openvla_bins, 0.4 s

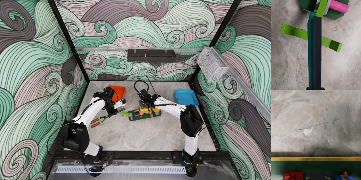R 74 121 927, -11 19 98, 98 -14 14, 16. L -152 175 836, 22 55 81, 50 65 -57, 12. Camera 887, 1 -65 -76

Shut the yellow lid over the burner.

127 134 143 101 133 127 38 128 128 128 128 128 128 0
